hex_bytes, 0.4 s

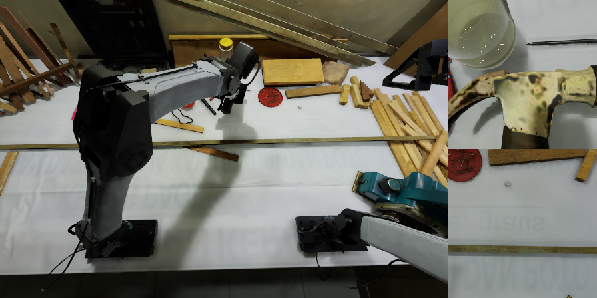R 362 217 225, 0 88 48, 100 -1 3, 95. L 26 468 408, 6 83 56, 97 9 -25, 31. Camera 539, 0 93 36, 100 0 0

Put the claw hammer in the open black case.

8008008008008008000007C054B7497E182681ECFA
